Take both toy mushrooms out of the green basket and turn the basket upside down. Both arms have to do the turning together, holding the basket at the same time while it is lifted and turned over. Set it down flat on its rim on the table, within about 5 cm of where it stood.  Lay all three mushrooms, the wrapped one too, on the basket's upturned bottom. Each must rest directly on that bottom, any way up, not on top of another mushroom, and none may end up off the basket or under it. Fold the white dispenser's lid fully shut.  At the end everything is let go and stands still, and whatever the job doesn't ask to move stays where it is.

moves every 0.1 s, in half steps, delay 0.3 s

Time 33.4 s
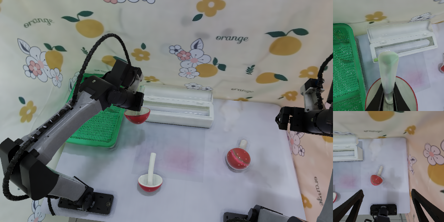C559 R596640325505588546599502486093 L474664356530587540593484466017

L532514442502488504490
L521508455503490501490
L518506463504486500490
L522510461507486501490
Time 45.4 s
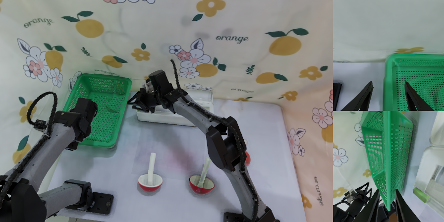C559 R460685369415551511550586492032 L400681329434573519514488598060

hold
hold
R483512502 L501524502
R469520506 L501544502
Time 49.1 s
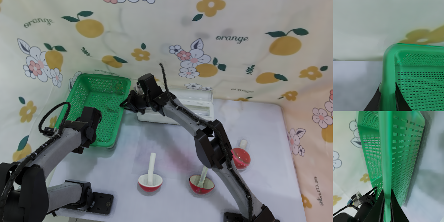C559 R449691371414549511549587493012 L399695331434572520514485598019

R501504497 L502504495
R501504497 L502504495
R501504497 L502504495
R501502497 L502504495
L502504495
L502502495
L502502495
L502502495
R503480496500500509490 L502484492
R503460494502500520490 L503464489
R505442488505500529490 L505448484
R504424491508498536490 L508440485
R503410494517496543490 L509436488509500500490
R503396501522496549490 L510434490514498497490
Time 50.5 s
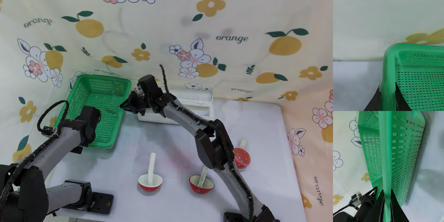C559 R450691370413549511548587491012 L399694330434572519514487598019

R503384501529494553490 L513440491519496497490
R504368503534494554490 L514444492523494497490
R508354502540496558490 L517448493528494496490
R508354514541496551490 L514460504529492495490
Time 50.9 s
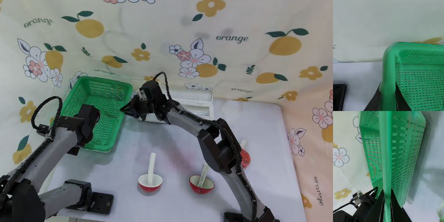C559 R451689363409540511538591484012 L400685324434573516517494598019

R506354524541498546490 L510470515529492495490
R505354534540498540490 L507480526529490495490
R506356536542498539490 L508484532531492494490
R506356536542498536490 L509486534531492494490
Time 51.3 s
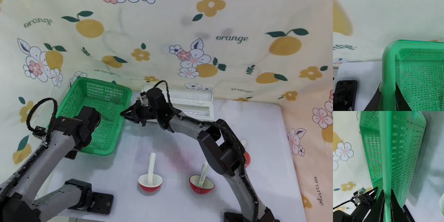C559 R451689359405531510529594483012 L402680319434573515518496598019

R506356536542498536490 L509486534532492492490
R506358536542500536490 L509488534530492493490
R511346524544500544490 L512478523532492492490
R509356520543500541490 L511484521528494494490
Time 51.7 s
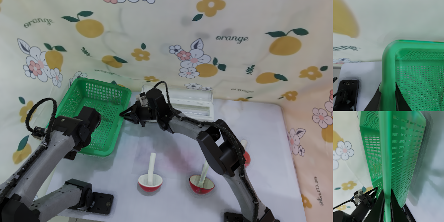C559 R451689358405530509528595483012 L402679319433573515518496598019

R509348500544500542490 L514476504528492494490
R507344480544498542490 L514472488526492493490
R505352477542498539490 L512474484524492494490
R501342472549500532490 L507478492531494490490
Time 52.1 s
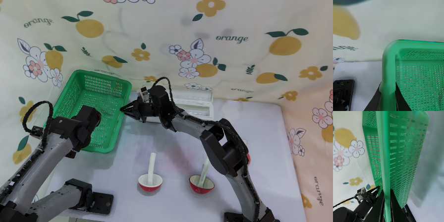C559 R452682360403523511522597490012 L403676320434572521518488598019

R497338470556502524490 L505486502536496487490
R497352470554502521490 L504492507534498488490
R497356470560506513490 L502500517537500489490
R495372466560508506490 L501506527540504490490
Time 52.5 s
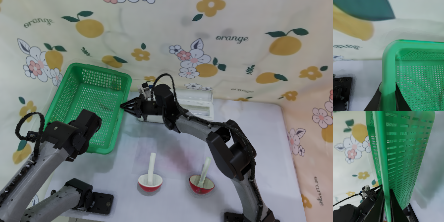C559 R455670358402514513515599502012 L405670318436570531518475595019

R495384462561512499492 L504504537544508490490
R495404462561514492495 L502486545549510494490
R492436473547510495500 L501486540534510500490
R495434471547510495500 L508480544534510500490
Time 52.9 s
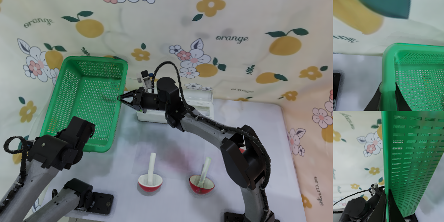C559 R456649354402507516511596525005 L406670318444569546514454587019

R495428466549510494496 L510476544538508498490
R494434467547508495496 L508478539532506501490
R495424462551510493496 L510468544538506500490
R497416461555510493496 L516462550542508498490
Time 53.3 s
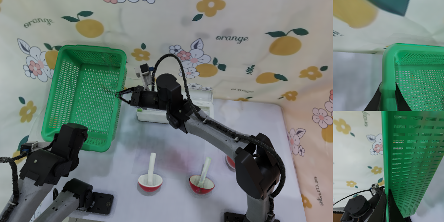C559 R457639350403509523518589541005 L407669321451563560515438577019

R494428464551506493496 L512466543538506498490
R496418463554506491496 L520456553543506495490
R497410465560508488496 L524448562546508493490
R493426470552504490496 L520456553538504495490
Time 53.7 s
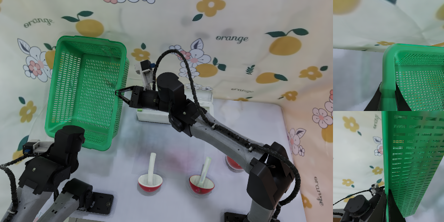C559 R460630346405511530526581552005 L410666325457555571516427566019

R493422463556504490496 L524446557543506495490
R498418462557506487496 L530442563545508491490
R499412457562508484496 L541436571549510489490
R500406454565508481496 L546426575552512487490
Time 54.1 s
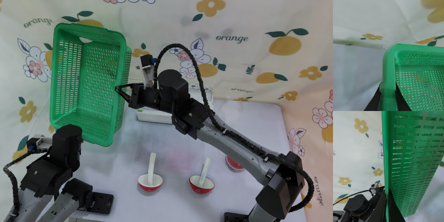C559 R462621343408511537534570563005 L414662331464546581514417553019

R500410454565508481496 L550422575551512486490
R498418455562508480496 L553424572551512486490
R498424454560508476496 L552424567549510485490
R494428451559506475496 L555422563548510483490
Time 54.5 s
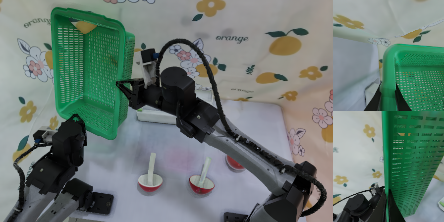C559 R465612340411511545542557570005 L419657338472534590511408539019

R491430450557506476496 L556420561548510483490
R489436451556506474496 L556420556547510481490
R487442450554506473496 L555420552545510482490
R484444450553504471496 L554420548544510481490
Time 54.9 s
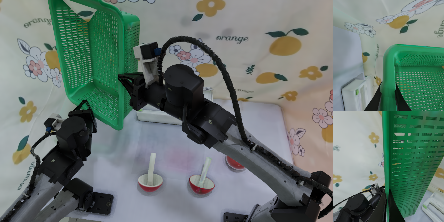C559 R470599336418509556555535576005 L430648349483516597504402517019

R479460457544500476496 L536434533535506485490
R479462457541500475496 L537432530535506485490
R481460456542500473496 L541426530535506485490
R480466459539498475496 L537430526532506487490
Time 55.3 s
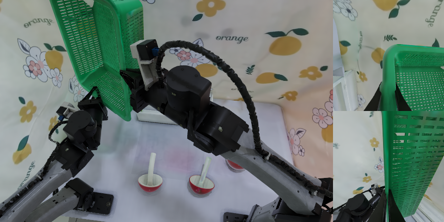C559 R473590332424506564565516575005 L440640357492501600495400500019

R480466459540500474496 L539428526533506485490
R477470458539500472496 L544430526532506483490
R477470458538500470496 L544432526532506483490
R478472460539502467496 L550424525532508480490
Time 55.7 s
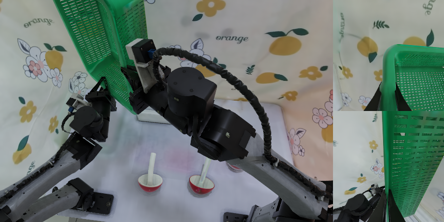C559 R476585329428504570570502572005 L448633362498490599486402489019

R474474457538502466496 L548428522532508480490
R470478457538500466496 L545434521531506481490
R468482458536500462496 L547434520529506478490
R466486462535502460496 L552438520531508477490
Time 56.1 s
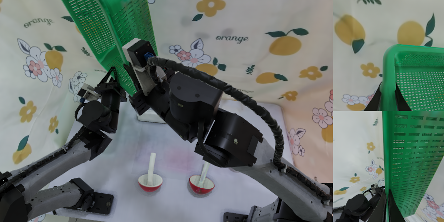C559 R479579326434502575574487566005 L458625366503478597477405479019

R462490464534502461496 L546442518526508477490
R460496465533502460496 L547444515528508476490
R459498466532502458496 L550444512527510474490
R457502467530502459496 L547446511525508475490
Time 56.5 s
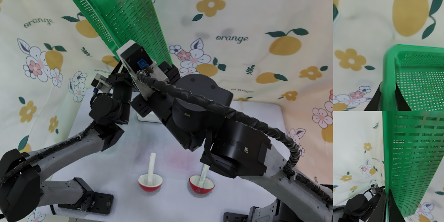C559 R482574323440499580576470557005 L469616370507465593464412470019

R458504468529504457496 L548444508524510473490
R455506468530504454496 L549444507525510471490
R452510471527504453496 L544450506523510471490
R451516472526506452496 L546450505522510470490
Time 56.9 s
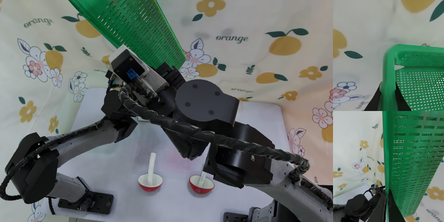C559 R483570320445498583576457549005 L478608371509455589453419464019

R449522473526508447496 L549452503523512467490
R448526476523506451496 L538460502520510471490
R446532477522506449496 L537460501519510467490
R446536477522508445496 L541458496519510464490
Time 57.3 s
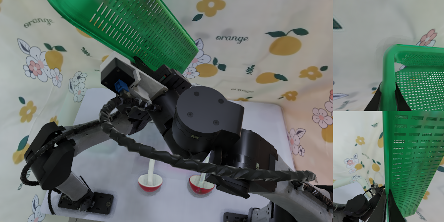C559 R486566317451495587572442537005 L490599372509444583439431460019

R444536480520506448496 L530464497516508466490
R442540481520508444496 L530464497516508462490
R439542481519508439496 L530460493517510459490
R436544482520510432496 L532450492517512452490
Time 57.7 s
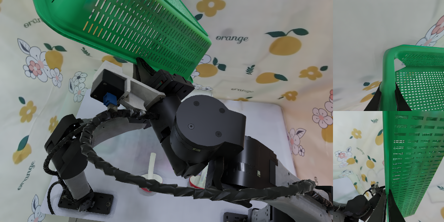C559 R487565315457494590566430527005 L500592372507436577428444460019

R434546483518512433496 L526448488517514452490
R426552486516512430496 L512452489516512450490
R423558487515512431496 L503460489514512451490
R425560491510508440496 L493476492510508460490
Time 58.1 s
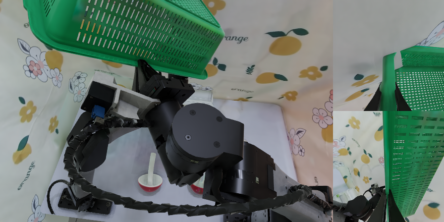C559 R488564313463494593554418516005 L509583370501430571416460462019

R427566492509508441496 L491482491509508461490
R430570493509508441496 L488484491509508459490
R430568493508506443496 L486488492507506462490
R431572494506506444496 L485494492506506465490
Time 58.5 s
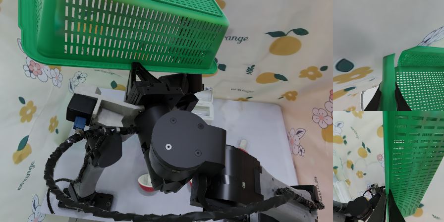C559 R486565312468495595539408508005 L513576369493426567408478466019

R432574496505506447496 L481498494507506467490
R433576498504506445496 L481496494506506465490
R436572499503506451496 L482502496504506470490
R437572498504506452496 L481502494504506470490
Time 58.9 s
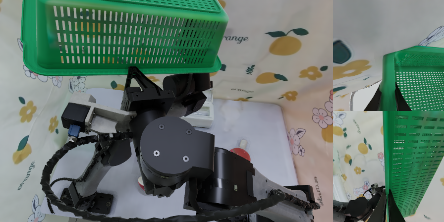C559 R485566311471496595529404505005 L515573367487426566406489469019

R437572498503506451496 L481502494504506470490
R439574497505504450496 L480500493506506469490
R442568498503504455496 L481502494505504475490
R444564497501502461496 L480506497503502480490
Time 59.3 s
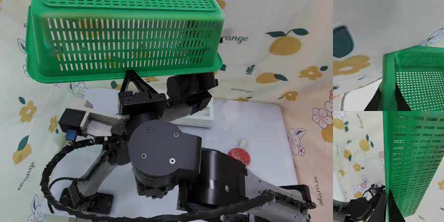C559 R483569312473498596519402503005 L515572367480427565404500471019

R450556495501502468496 L483506498503502485490
R450554495501502468496 L483506498502502487490
R450554495501502468496 L483506498502502487490
R450554495501502468496 L483506498502502487490
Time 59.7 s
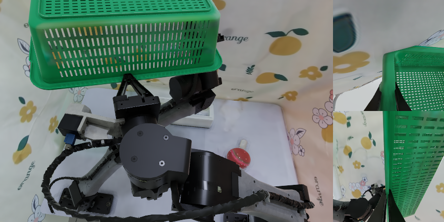C559 R482571312474499597512401502005 L515571366477428565404506472019

R454550495500500470496 L486506499503500489490
R466540496499500478496 L493504499
R477526496500498487496 L504500503
R486514496501498493496 L512498500501498511490
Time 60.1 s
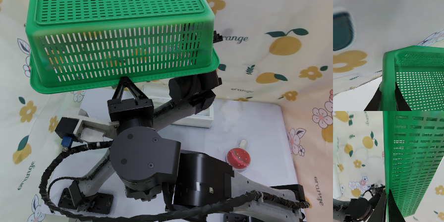C559 R479574312475500597506400501005 L513572366473429565404512474019

R489510497 L515496503500498513490
R489510497 L517496502500498513490
R491506496 L517494502500496513490
R491504496 L516494500500496513490
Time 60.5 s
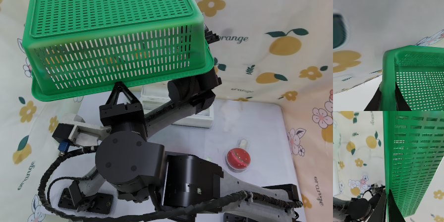C559 R477577312476501597500400501005 L511572366469430565405518475019

R494504497 L516494500500496513490
R496504497 L518496504499496514490
R496504497 L518498504499496514490
R496504497 L517498502499496514490
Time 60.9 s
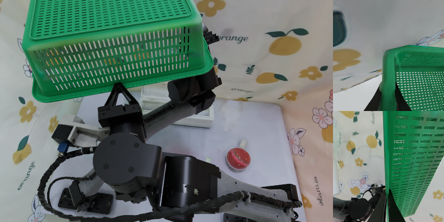C559 R477578312477501597499400501005 L511572365469430565405519475019

R495506498 L515498503498496513490
R493508499 L514500504497498511490
R493510499 L511500503499498510490
R491510500 L511502503498498508490
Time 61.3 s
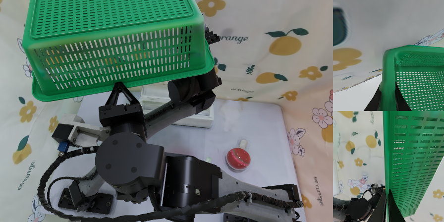C559 R477577311477501597500400500005 L511572365470429564405518475019

R490510499 L509502504498498508490
R488510500 L506500503497498506490
R488510500 L506500503497498506490
R487510500 L505500504497498506490
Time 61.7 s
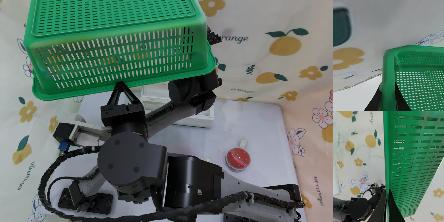C559 R478577311477500597501400501005 L512572365471429564405517475019

R487510500500496496496 L505500504497498506490
R487510500500496496496 L505500504497498506540
R486510499500496496496 L505500504498498505540
R484506500 L495502503498500496533
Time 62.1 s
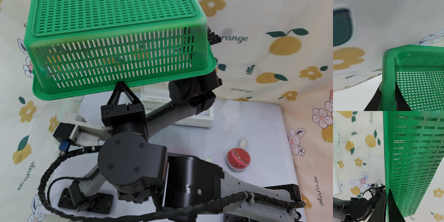C559 R478577311477500597501400501005 L512572365472428564404516475019

R487486498500492513496 L470498496501506477500
R489482497499492519496 L469498494502508474500
R489480497499492519496 L469498494502508474500
R491482496499492519496 L472500495503508476500
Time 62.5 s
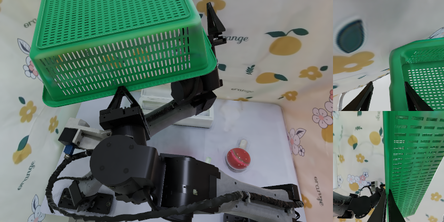C559 R478580312479503598490401501005 L517572366479426564404502470060

R494486497499494514496 L477502495503506480500
R499490498500498512496 L481532508491500484510
R504492498499500507496 L487560518479496486510
R508494502 L490576528474492489506
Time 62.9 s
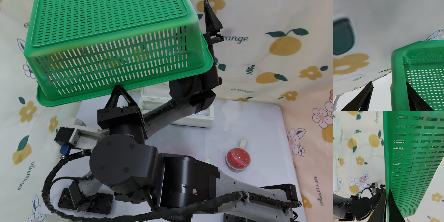C559 R476579312477503597493400501005 L515571367476427565404506471060

R513492502 L499588532465488499500
R515490503503504494496 L511598537459486509500
R515490503503504494496 L515594535459486513500
R514490501504504495496 L533588523463488525500
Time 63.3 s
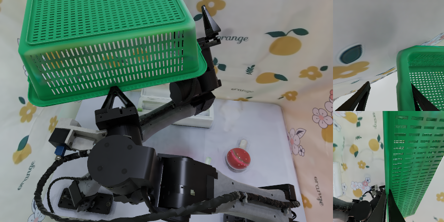C559 R474580311474503596500400503005 L513577368471432567405511470070

R521490505502508499496 L540576503469492531500
R532490512501514502496 L527550492479494520500
R534488513500514504496 L525532475484498520500
R534488511500514504496 L520514462488500520500
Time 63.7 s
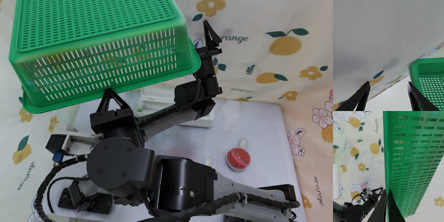C559 R472580310469503595496400501005 L519592374476441577407493465071

R529488507500510504496 L516512462489500517500
R523488505500506504496 L522508452491502521500
R516488505 L525502445493504524500
R511492503499500503496 L513494452494502519500
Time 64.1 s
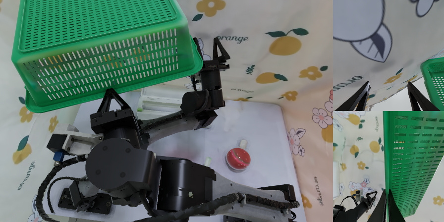C559 R473580310472502596495400501005 L529603372488446583409472468071

R500496500498492501496 L517484443498506522485
R494498497498486501496 L523480437502510524485
R493498495497484499496 L513478445503508521491
R489498492497480499496 L518476436505512522500
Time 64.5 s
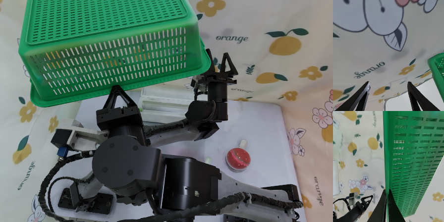C559 R476578311474502597497400501005 L537609366501450587415455475068

R483504493498476496496 L519478430504514525500
R480508493498478496496 L509476441504512520500
R476510493497474495496 L510472431505514522500
R469510494496470497496 L508472423504518525500
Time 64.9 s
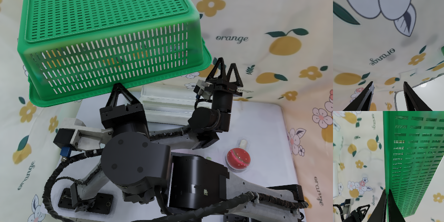C559 R477576310470502595498400501005 L545611358515453587422440482056

R470514496495474496496 L499474439505512518500
R469516497495470496496 L499474430504516520500
R463518495495464496496 L497478424506518524500
R469518497496470497496 L490482439504514520500
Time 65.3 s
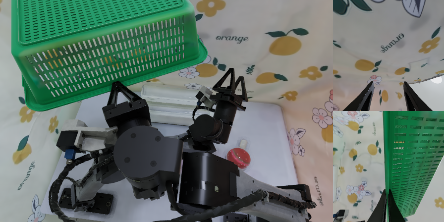C559 R476575310461502592498400501005 L551613349532458585432427490056

R467516498495466498496 L487478430503516519500
R462516498494462501496 L484482424505518522500
R467514498495468503496 L481486440505512518500
R462518500495464503496 L478488435503516519500
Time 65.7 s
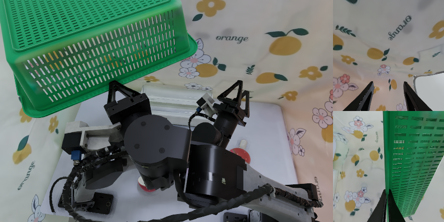C559 R474576311451504587496400502005 L554615338548465581444417497056

R457518501493462504496 L474494432503518523500
R460512501494466506496 L472496445503512519500
R457516505493464508496 L468494438504514516500
R450524509493460508496 L465502435503516519500
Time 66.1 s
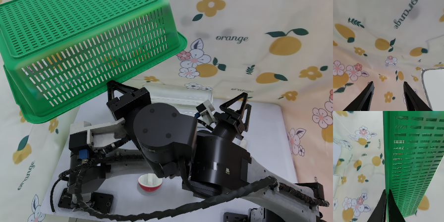C559 R472579313440507580495400504005 L554617328561474575457410503056

R454520507495466507496 L466506446503514519500
R456514510495464512496 L461504444503516519500
R454508511497460515496 L457506442503516519500
R458508511497462515496 L460508451504514516500
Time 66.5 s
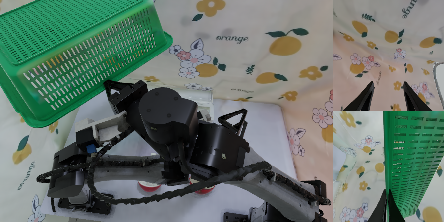C559 R468583317430510571493401507005 L553622317573485567473404508056

R461514517499462514496 L458510448503516519500
R458512516500458516496 L455516447504516520500
R460508510501462515496 L456514453504514516500
R458518516501460515496 L454516452505516518500
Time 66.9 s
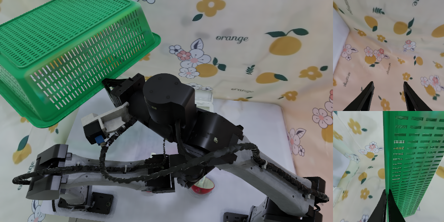C559 R465588322422512562493401510005 L549627308581496558488401511056

R452532521501458515496 L452522453504516520500
R453540523500460513496 L457518462505514518500
R452558528500464509496 L458516464505514518500
R451568527500464509496 L460518467505514518500
